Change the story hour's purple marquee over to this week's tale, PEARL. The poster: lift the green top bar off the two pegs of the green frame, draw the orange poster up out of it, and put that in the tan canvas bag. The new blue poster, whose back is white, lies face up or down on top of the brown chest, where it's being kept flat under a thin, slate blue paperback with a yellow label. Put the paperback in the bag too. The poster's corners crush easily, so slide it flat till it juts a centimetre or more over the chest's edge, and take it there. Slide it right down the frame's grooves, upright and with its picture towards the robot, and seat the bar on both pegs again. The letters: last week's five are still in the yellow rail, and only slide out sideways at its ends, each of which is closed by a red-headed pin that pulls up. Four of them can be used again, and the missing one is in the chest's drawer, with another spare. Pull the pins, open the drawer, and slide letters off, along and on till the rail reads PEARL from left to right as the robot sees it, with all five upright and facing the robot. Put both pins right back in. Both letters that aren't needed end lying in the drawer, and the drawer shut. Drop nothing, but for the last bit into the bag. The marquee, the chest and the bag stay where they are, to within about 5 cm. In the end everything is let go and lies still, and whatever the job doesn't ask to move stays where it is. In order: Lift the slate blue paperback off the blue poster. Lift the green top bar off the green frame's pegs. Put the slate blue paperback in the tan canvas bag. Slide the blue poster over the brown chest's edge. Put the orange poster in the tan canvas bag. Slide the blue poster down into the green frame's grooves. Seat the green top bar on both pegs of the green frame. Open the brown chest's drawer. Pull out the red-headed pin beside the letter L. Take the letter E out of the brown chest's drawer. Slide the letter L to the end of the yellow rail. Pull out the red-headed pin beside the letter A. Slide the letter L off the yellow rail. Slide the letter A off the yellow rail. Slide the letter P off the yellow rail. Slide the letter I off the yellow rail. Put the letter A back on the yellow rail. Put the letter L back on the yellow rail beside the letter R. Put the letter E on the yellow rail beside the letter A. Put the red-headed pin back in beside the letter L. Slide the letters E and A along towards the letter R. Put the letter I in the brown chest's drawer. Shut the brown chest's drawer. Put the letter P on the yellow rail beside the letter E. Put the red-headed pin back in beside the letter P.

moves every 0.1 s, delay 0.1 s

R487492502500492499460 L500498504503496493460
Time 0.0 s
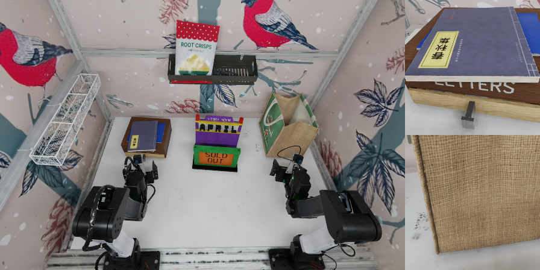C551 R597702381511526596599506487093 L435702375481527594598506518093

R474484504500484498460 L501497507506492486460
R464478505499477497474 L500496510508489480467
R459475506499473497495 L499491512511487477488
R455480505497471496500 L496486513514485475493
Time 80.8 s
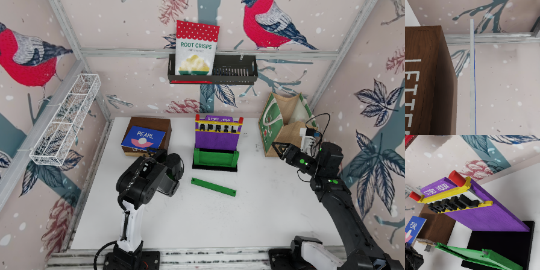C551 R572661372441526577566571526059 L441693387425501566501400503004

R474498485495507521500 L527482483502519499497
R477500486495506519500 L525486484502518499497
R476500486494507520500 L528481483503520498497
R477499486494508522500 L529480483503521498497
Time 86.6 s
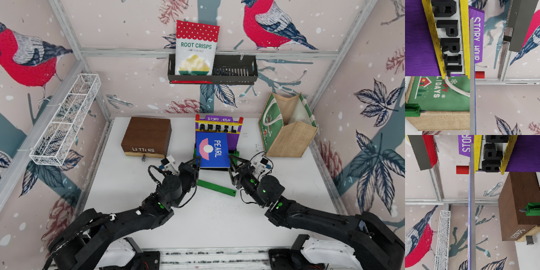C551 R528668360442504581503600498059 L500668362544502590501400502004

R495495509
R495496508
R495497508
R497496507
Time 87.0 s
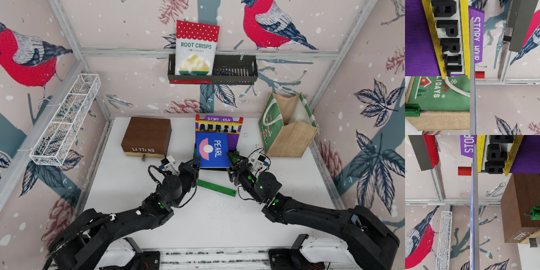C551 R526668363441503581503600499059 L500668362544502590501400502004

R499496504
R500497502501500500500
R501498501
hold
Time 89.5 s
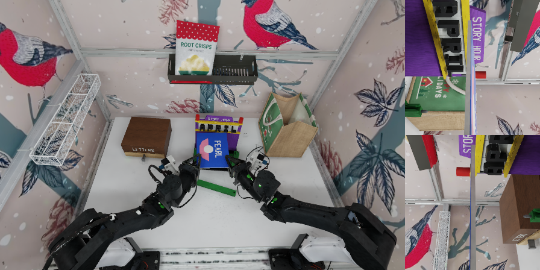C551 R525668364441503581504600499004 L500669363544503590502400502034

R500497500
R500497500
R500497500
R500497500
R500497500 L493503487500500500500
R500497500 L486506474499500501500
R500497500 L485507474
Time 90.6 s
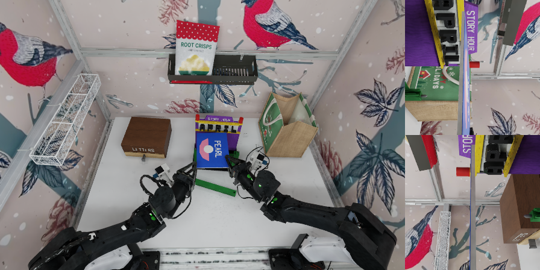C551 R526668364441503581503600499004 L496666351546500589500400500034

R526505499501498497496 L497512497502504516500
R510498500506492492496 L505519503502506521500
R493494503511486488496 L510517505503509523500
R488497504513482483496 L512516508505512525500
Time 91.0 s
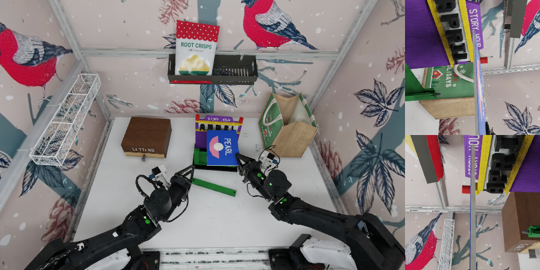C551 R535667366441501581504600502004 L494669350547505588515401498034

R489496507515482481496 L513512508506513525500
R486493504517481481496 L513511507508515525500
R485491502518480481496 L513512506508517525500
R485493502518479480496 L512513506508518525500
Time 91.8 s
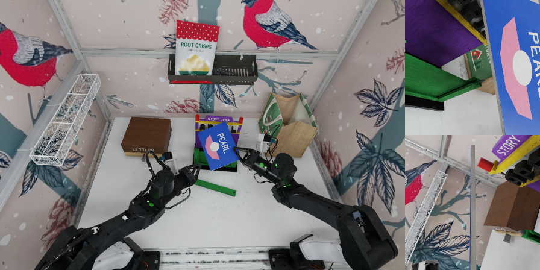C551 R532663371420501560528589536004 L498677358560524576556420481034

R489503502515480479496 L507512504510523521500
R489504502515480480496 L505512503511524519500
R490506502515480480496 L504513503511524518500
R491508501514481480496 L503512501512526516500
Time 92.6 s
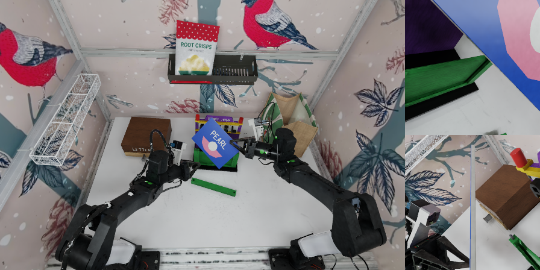C551 R529659375407514535536558573004 L497685366575537555566449445034

R495513499511481480496 L493505498516529506500
R496514497510482481496 L490502498518529503500
R497515496509482481496 L489499497519529501500
R497516495508482481496 L486497496520527497500
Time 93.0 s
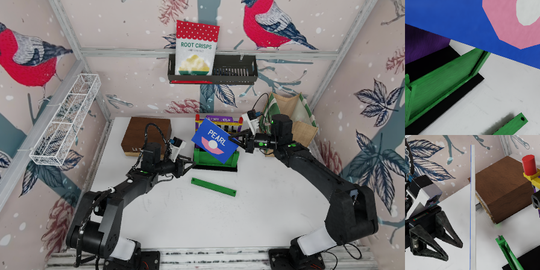C551 R528657378407525525534538586004 L493687369583536543555463425034

R497516495508482481496 L483494495521526495500
R498516495508481481496 L480492494522525492500
R498516493507481481496 L478489494523523490500
R498516494507481481496 L477487494523521488500
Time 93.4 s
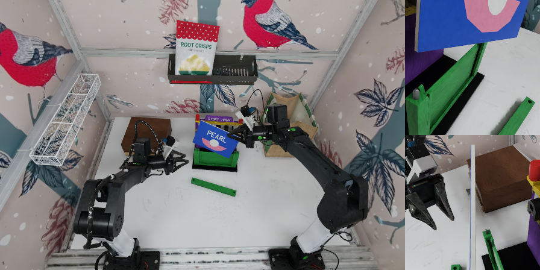C551 R527656381409537518526519595004 L485686372591528532538479410034

R499517494506482481496 L478487493521519487500
R500518491503486485496 L484488491517516489500
R501520493500488487496 L492491489510512491500
R500520494498489489496 L498493488505509493500
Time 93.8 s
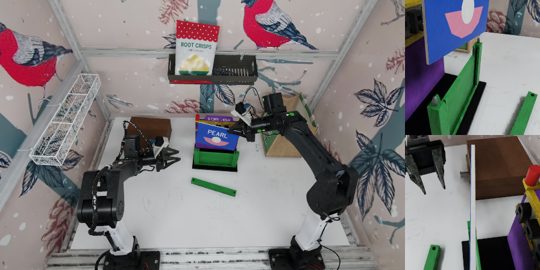C551 R528656385414549513516502599004 L478684374596515524525496403034

R499517499498490490496 L500496489501507495500
R499517497497491492496 L500498491500505496500
R499516494495493495496 L499499493499504496500
R499515494493495497496 L499500493498503496500
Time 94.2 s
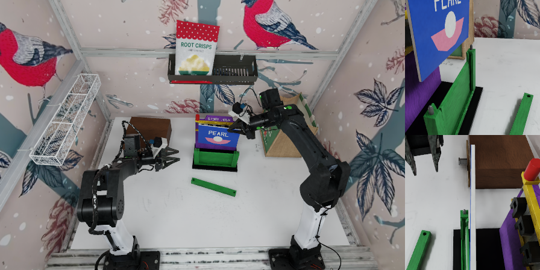C551 R528658388417555511510495599004 L478682372597512521521500402034

R498514497492496499496 L499501494497503497500
R498513499492496499496 L499502495497502498500
R497512498492496500496 L499503496497501499500
R497511494492496500496 L500501498
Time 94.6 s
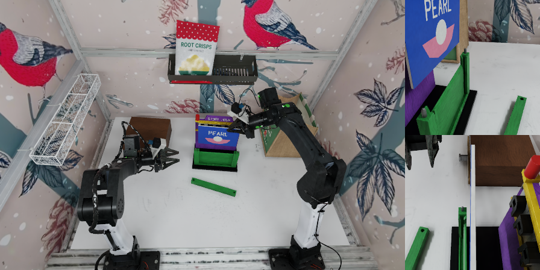C551 R527659390418556510508495600004 L478682371598509518518498402034

R497510491492496500496
R498508490493497500496
R497508491493497500496
R497509491493497500496
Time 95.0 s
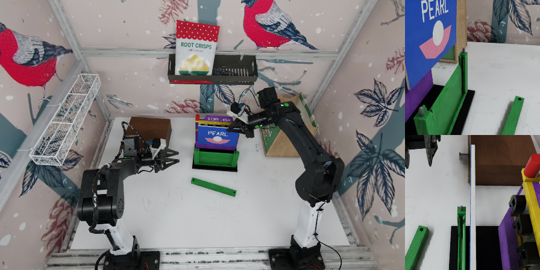C551 R527660390418556509507495600004 L478682371598509518518497402034

R498508491493497500496
R498507492493498500496
R498505493494498501496
R498502494496498501496
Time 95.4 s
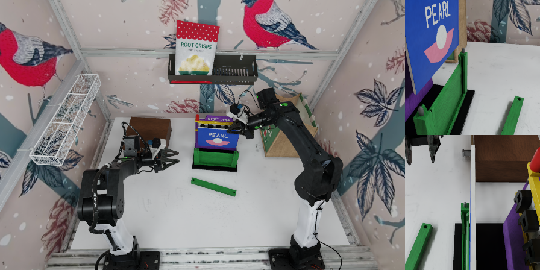C551 R528662389419558506506498600004 L478682371598509518518497402034

R498499496
R499498498
R499498499
hold
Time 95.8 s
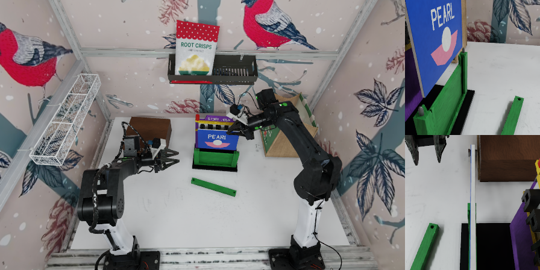C551 R527662388418557504505501600004 L478682371598509518518497402034

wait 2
R499498503502500501496
R498496505504500502496
R499496503504500502496
R501497499503500502496
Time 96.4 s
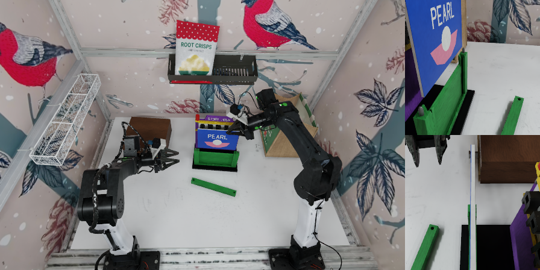C551 R527661388418556504505500600004 L478682371598509518518497402034

R502500498
R502502496
R502500497
R503499497503500502496
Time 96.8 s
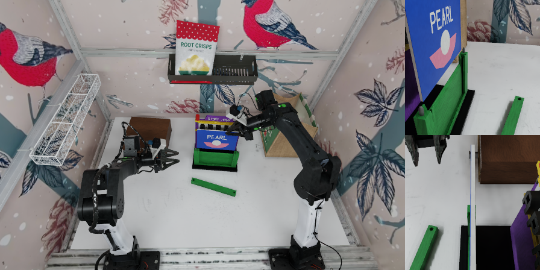C551 R527663389417556503504501600004 L478682371598509518518497402034

R504499496502501501496
R506499494501501501496
R506494497503501501496
R505490499505501501496
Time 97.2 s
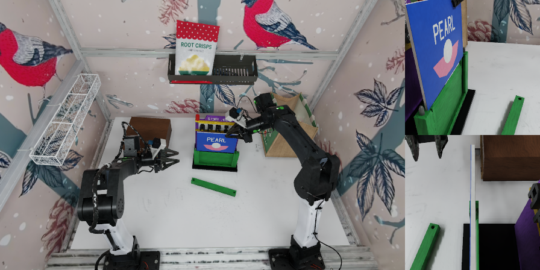C551 R527667388417556502504503600004 L478683371598510518518497402034

R504493499504501500496
R503496499504501500496
R503499498503501500496
R503500498
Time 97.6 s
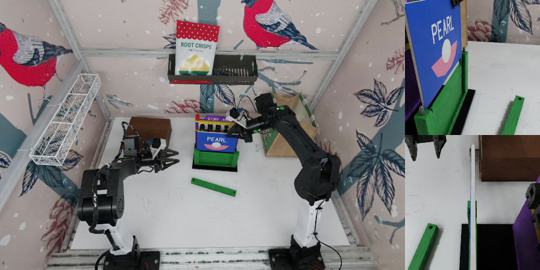C551 R527667389416555502504502600004 L478683371598510518518497402034

R504501497
R505502497
R505503497502502498496
R505505498501502498496
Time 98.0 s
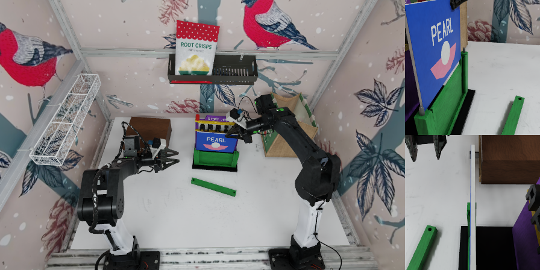C551 R527668389415553502503501600004 L478682371598510518518497402034

R505507497500502497496
R505509495499502497496
R504509495499502496496
R505508496500502496496
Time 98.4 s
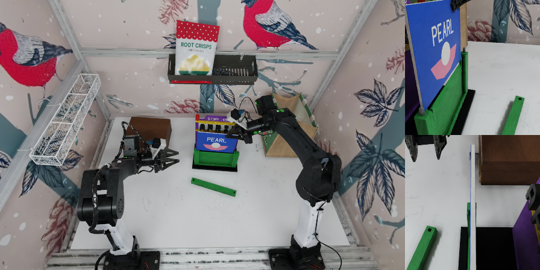C551 R527668389415552502503501600004 L478682371598510518518497402034

R505507497499502495496
R506508497499503495496
R506507497499503495496
R506507497499503495496
R505507498499502495496
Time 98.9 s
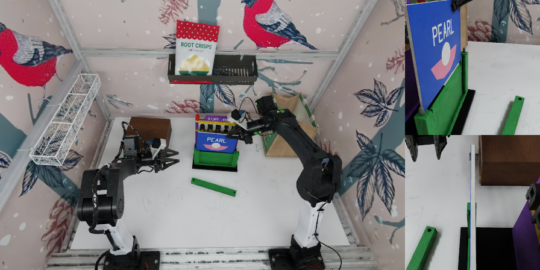C551 R527668389414552503503501600004 L478682371598510518518497402035

R505506499499502495496
R505506499499502496496
R504506499499502496496
R503506499499502496496
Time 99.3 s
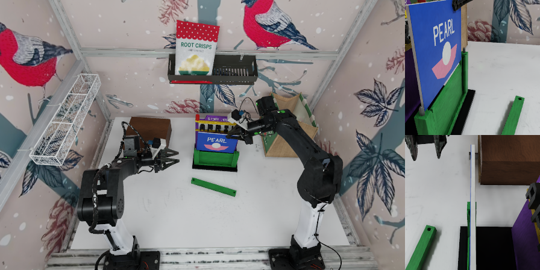C551 R528668388415552503504500600004 L478682371598510518518497402035

R502506500498501497496
R502507501498501498496
R502506501
R502506501
R502506500
R501506500
R501506500
R501505500
R501505501
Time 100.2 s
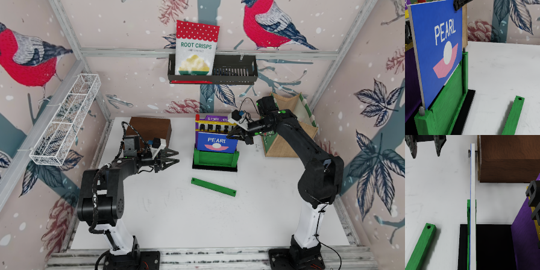C551 R528668388415553504505500600004 L478682371598510518518497402035

R501505501
R501504501
R500503501
R499503501
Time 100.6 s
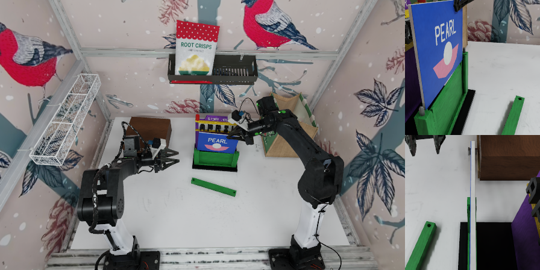C551 R528669388416554504505500600004 L478682371598510518518497402035

R499502501
R499502501
hold
hold
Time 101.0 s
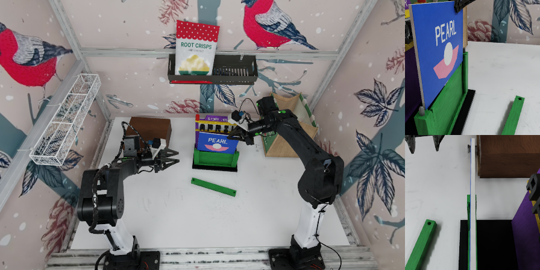C551 R529669388417555504506501600004 L478682371598510518518497402035

R498500501
R498499501
R497499501
R497499501
R499502499499500500496
R501505497498500498496
R499505499498500496496
R497505500497500495496
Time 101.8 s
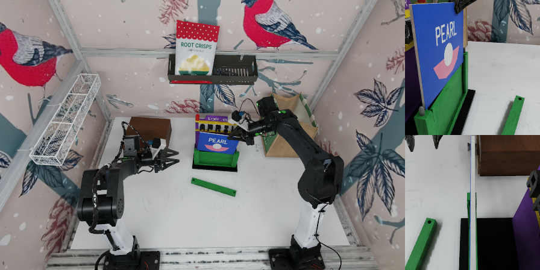C551 R529670388417556504506501600004 L478682371598510518518497402035

R497503499497500494496
R497501498498500493496
R497500496500500493496
R497499496500500493496
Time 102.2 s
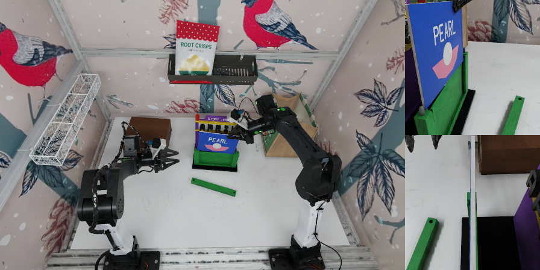C551 R529669389418557503506504600004 L478682371598510518518497402035

R497497496500499493496
R496494496501499494496
R499494497501499495496
R502493498502499497496
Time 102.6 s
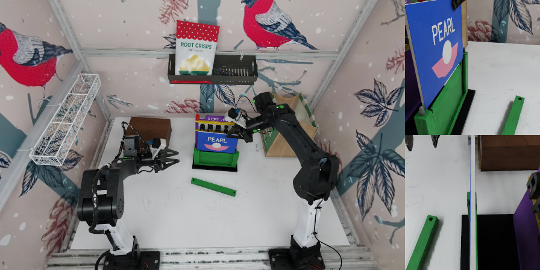C551 R527668389421561503506503600004 L478682371598510518518497402035

R504488497503500499496
R505483495504500500496
R505484495504500500496
R505484495504500500496
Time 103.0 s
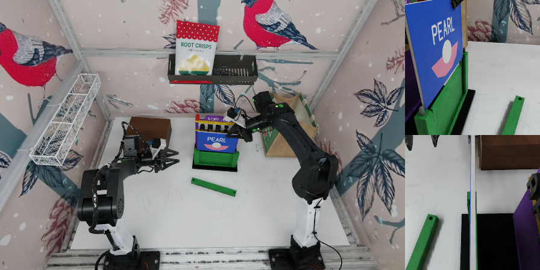C551 R527667389422562503506503600004 L478682371598510518518497402035

R504487495504500500496
R503490496503499499496
R503491496
R504491496
R504490496
R504491496
R504490496
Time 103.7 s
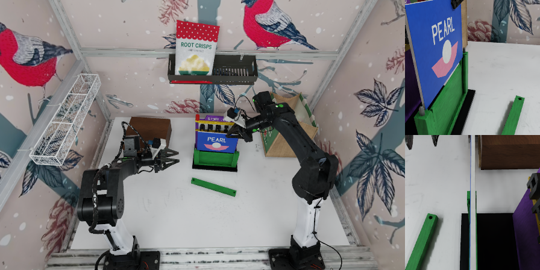C551 R527667389422562503505502600004 L478682371598510518518497402035

R504490496
R503491496
R503491496
R499487497502500503496
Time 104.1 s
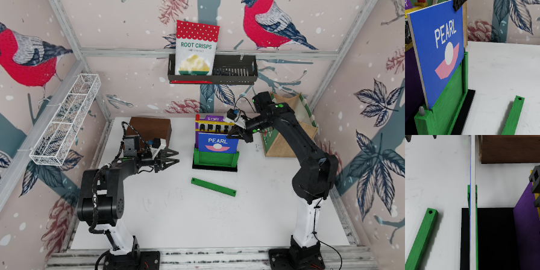C551 R528669388424565503505502600004 L478682371598510518518497402035

R499486498502500504496
R499487498502500504496
R499487498502500503496
R499488498502500503496
R499490499501500503496
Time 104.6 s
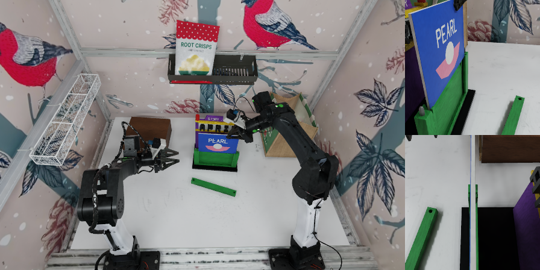C551 R528668388424565503505501600004 L478682371598510518518497402035

R498493500501499504496
R496496502501499503496
R495497503501499504496
R495497502501499503496
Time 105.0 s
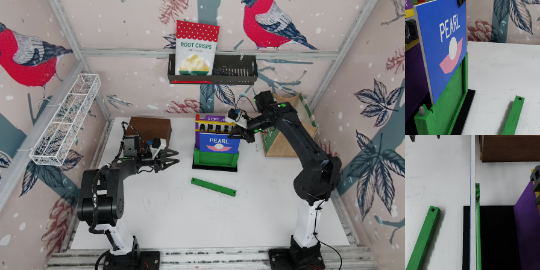C551 R529667387425565503506502600004 L478682371598510518518497402035

R495497502501499503496
R496498502
R497499501
R498500501
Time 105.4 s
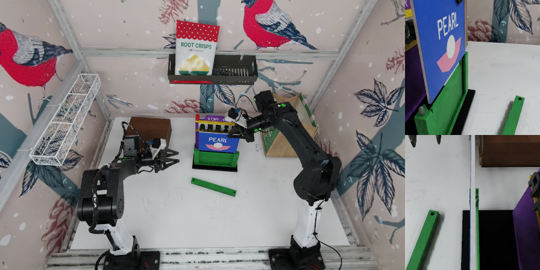C551 R528666387423564504505501600004 L478682371598510518518497402035

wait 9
R500501500
hold
R501502500
R501502501
R502502501
R502503502
R501502504501500500496
R500501506503500501496
R501503504502500501496
